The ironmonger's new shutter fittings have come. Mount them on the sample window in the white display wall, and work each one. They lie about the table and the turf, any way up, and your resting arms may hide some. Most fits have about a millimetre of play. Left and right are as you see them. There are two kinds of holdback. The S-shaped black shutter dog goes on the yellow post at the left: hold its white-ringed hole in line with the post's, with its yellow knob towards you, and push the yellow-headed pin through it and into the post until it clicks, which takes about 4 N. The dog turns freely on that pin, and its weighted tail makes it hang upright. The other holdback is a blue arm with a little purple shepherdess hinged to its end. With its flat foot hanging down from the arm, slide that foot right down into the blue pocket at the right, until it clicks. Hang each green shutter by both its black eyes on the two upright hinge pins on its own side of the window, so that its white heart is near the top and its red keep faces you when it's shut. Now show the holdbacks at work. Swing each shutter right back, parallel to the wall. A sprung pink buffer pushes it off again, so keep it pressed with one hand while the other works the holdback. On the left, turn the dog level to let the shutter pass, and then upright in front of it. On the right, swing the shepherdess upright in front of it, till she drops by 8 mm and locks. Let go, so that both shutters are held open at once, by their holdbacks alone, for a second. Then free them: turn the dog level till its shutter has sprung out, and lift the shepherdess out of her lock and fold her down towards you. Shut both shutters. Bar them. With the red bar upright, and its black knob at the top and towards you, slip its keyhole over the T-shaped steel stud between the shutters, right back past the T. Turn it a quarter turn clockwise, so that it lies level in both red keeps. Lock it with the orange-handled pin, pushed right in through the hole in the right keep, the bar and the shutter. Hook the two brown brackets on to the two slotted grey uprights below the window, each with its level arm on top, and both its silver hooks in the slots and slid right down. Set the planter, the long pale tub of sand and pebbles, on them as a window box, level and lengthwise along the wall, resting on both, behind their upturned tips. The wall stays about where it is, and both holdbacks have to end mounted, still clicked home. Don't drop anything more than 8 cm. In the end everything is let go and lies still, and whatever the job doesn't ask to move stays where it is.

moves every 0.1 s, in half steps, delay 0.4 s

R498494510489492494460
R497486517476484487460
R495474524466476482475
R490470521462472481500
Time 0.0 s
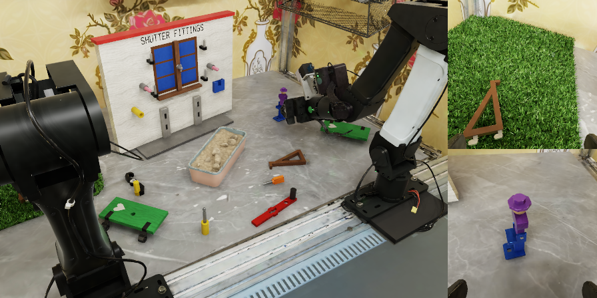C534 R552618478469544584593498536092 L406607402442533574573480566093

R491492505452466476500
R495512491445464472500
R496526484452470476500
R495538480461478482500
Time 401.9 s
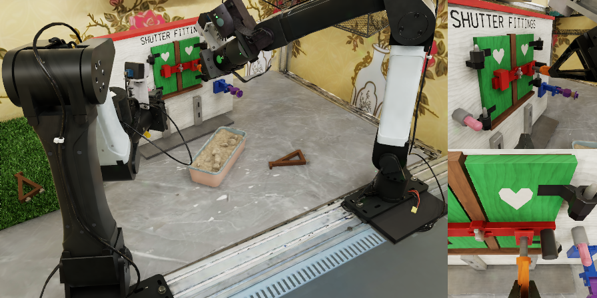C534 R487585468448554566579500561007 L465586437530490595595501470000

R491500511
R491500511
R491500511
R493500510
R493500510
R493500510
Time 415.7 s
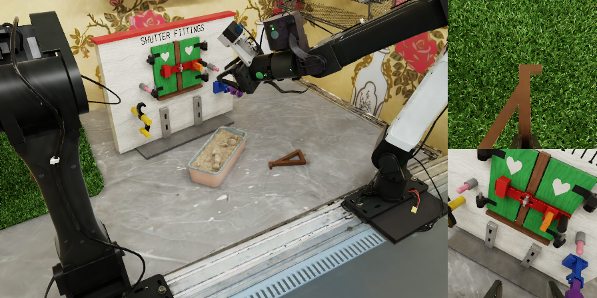C534 R500582453421533552544471585036 L405615413463579548574494567008

R505482473531462504500 L586468498500540489493
R503486475527468505500 L575472498500534489493
R505486470528464503500 L581466498500536489493
R505486468531462504500 L586462498500538489493
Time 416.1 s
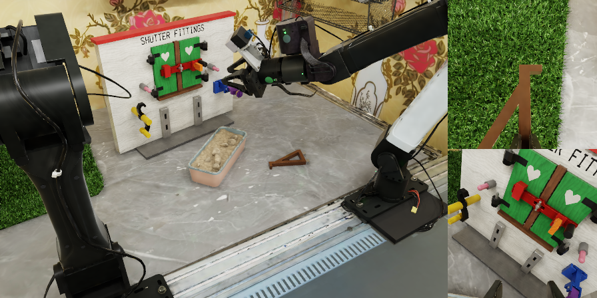C534 R502581450414527544532461586036 L415611414474580554583491555008

R506488475528468503500 L575460500503534492493
R506488469528464503500 L579452505507536490493
R508490465531462504500 L582444508507540490493
R508492470527468502500 L569448509507534490493
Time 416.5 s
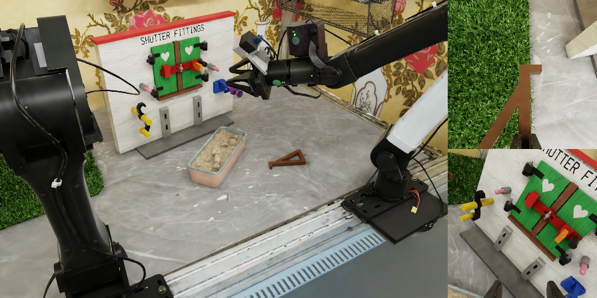C534 R504581447409523535521453585036 L424610414486582555590487542008

R511494468530464502500 L578444509507538490493
R511494465530462502500 L583444503507540487493
R511496471525466501500 L574450502507534490493
R512498466527464502500 L579446502507536487493
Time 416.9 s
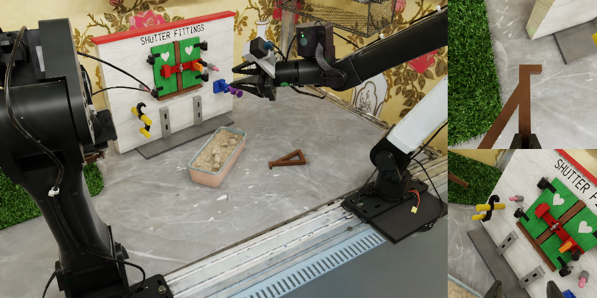C534 R506581444405519525510443581036 L436608414500583556595483526008

R514500462528460501500 L585444502507538487493
R513502468524466499500 L574446502506534489493
R515504464527464499500 L581446500507538487493
R518506461527462499500 L584448498505540487493
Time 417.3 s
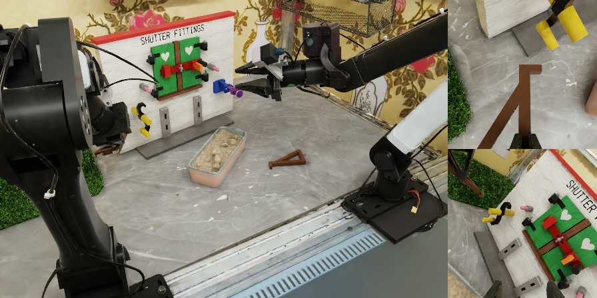C534 R508580440402516512498432573036 L447604414514582555597477508008

R515508469523468498500 L574456496503534489493
R516510468523466498500 L582456499503538486493
R518508464524462496500 L585458496502540484493
R516504471520466498500 L574464496502534487493
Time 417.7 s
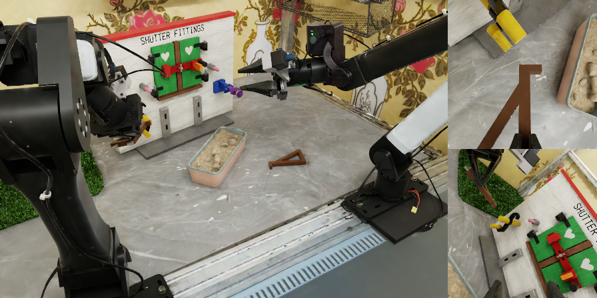C534 R510579437401514501490424564036 L456599415526581554596474494008

R516498468524464499500 L581458495502536487493
R518494466525462501500 L585456494502540484493
R515494472523466501500 L575460495500534486493
R502498468518468502500 L575460492500536486493
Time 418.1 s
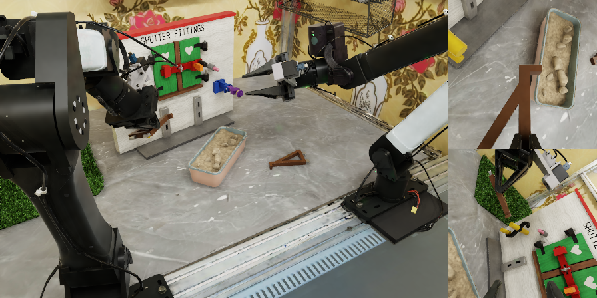C534 R513581432402517488479417551036 L468595416540578548592469474008

R494502464514472500500 L572462489500534486493
R487506466511474500500 L572460492500534486493
R488502476506480500500 L554466490502526487493
R492500486503486500500 L546468490500522489493
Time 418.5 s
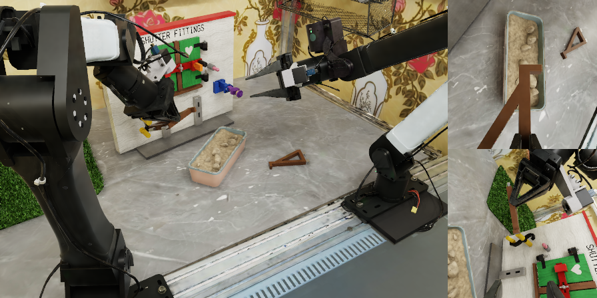C534 R515580429404519477474411537036 L478591416550576541585465460008

R496498493500490500500 L541470488500520489493
R497496494497492500500 L546468490500520489493
R496494496497492500500 L543470490502518490493
R496494496494492500500 L537470490500516492493
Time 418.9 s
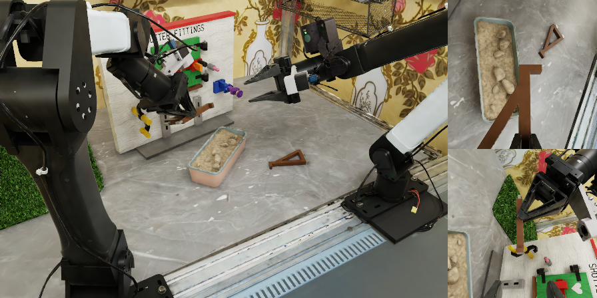C534 R513582426406520472471409530036 L485589416557574535579463451008

R496494496494492500500 L534470492500516492493
R496494496494492500500 L533472494500516492493
R497494494494492500500 L533474491499516490493
R496494496494492500500 L530476488499514490493
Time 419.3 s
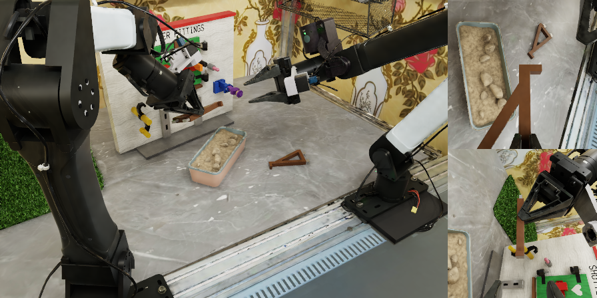C534 R513582426406521471471409529036 L489588416561573531574461445008

R499496496497494500500 L524476488499510493493
R499498496497494500500 L519476491499508493493
R499498496497494500500 L516476490500506494493
R499498496497494500500 L514478492500506494493
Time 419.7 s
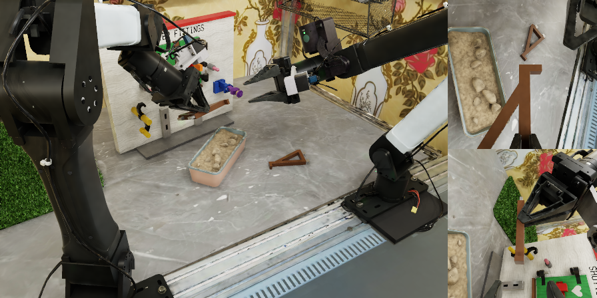C534 R513581426407520470471409529036 L492586416563572528571461441008

R499498496 L514478492499506493493
L514478492500506494493
L514478492500506494493
L514478492500506494493
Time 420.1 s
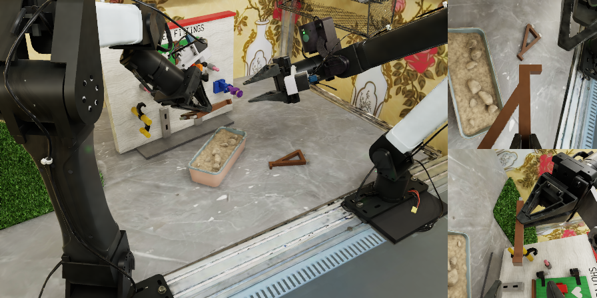C534 R513581425407520470471409529036 L493586416564572527570460440008

L514478492500506494493
L514478492500506494493
L514478492500506494493
L514478492500504494493
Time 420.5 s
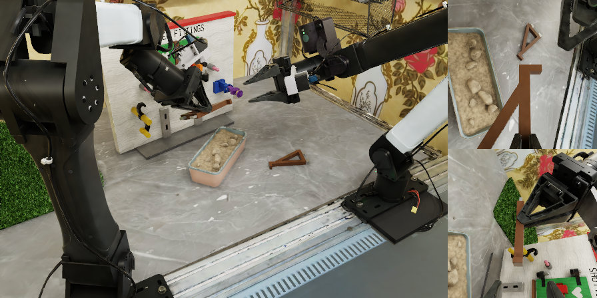C534 R513581425407520469471409529036 L493586416564572526570460440008

L513482493500504494493
L510486493500504494493
L510486493500504494493
L510486493500502494493
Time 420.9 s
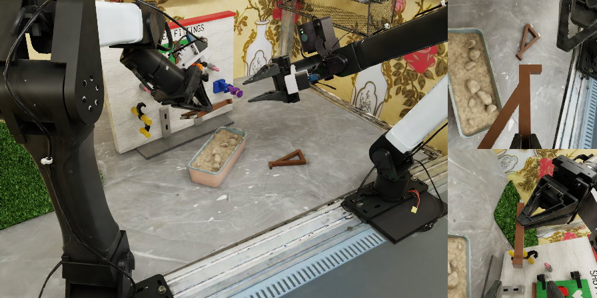C534 R513581425408520468470409529036 L494585416564572526569460440008

L509486495500502494493
L509488495
L509488495
L509488495
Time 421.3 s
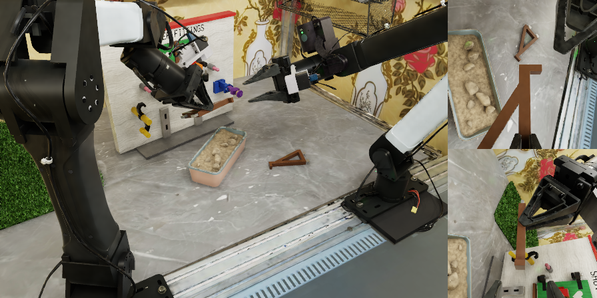C534 R513581425408520467470409529036 L494585416565572526569460439008

L509488495
L509488495
L506488494
L506490494
L503490497
L503492497
L503492497
L500492497
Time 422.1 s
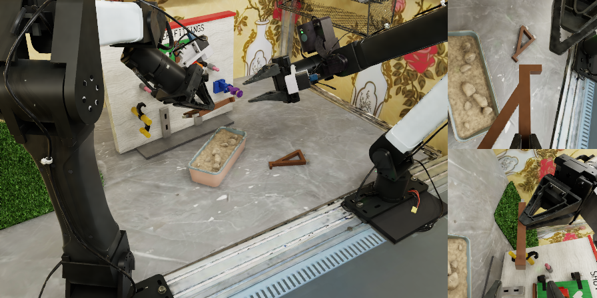C534 R513581425408520467470409529036 L495585415566571525568459439008

L500492497
L500492497
L500492497
L500492497
L500492497
L500492497
L500492497
L500492500
L500494500
hold
